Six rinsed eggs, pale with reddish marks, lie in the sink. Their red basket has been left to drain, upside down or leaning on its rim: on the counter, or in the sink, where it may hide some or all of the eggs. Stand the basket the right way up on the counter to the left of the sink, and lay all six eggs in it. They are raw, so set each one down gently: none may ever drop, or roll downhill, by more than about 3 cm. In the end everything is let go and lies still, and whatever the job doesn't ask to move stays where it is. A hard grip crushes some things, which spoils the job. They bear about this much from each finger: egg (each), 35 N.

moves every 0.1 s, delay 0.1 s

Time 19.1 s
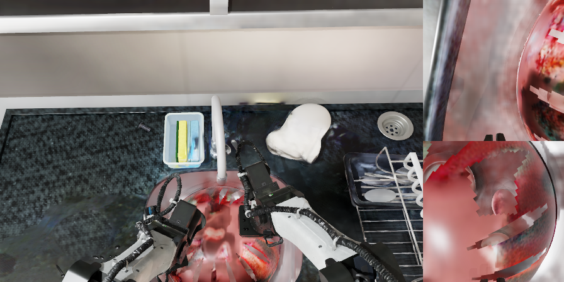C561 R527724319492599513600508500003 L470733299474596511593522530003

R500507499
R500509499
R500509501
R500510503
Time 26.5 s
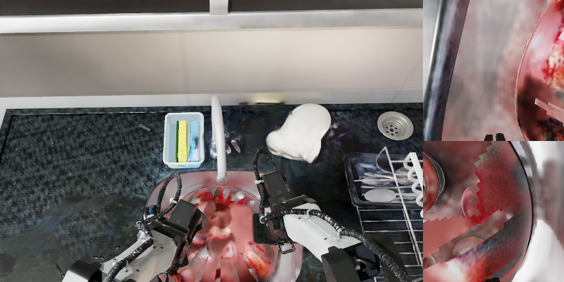C561 R536734317493599511600507500000 L470733299474596511593521530003

R510509502
R508510501
R506511499
R504512498
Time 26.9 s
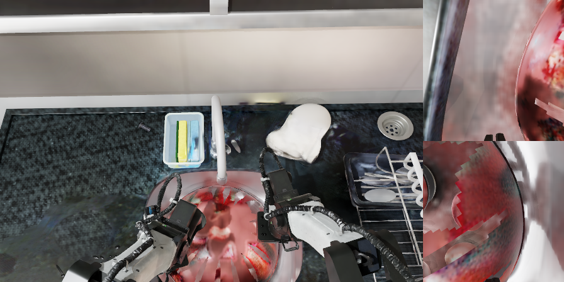C561 R539735319493599511600507499000 L470733299474596511593521530003

R504514495
R504515493
R504515492
R505514491
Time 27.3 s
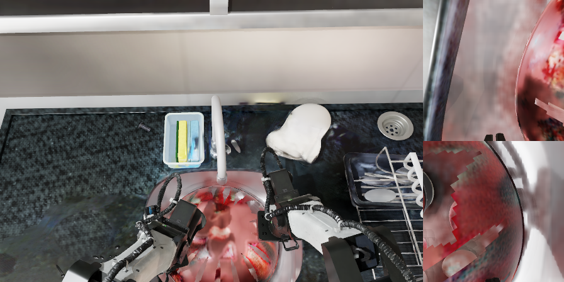C561 R539737320493599513600507500000 L470733299474596511593521530003

R503515491
R502516490
R502517490
R501518489
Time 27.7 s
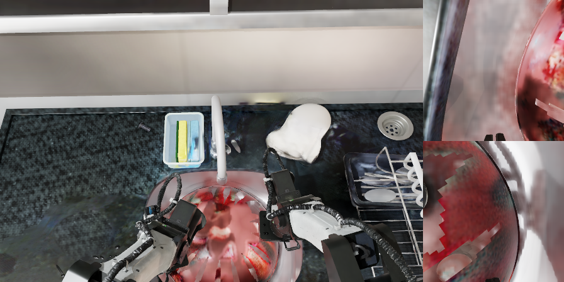C561 R540739321493599513600507499000 L470733299474596511593521530003

R500519489
R498515490
R497511491
R497508491
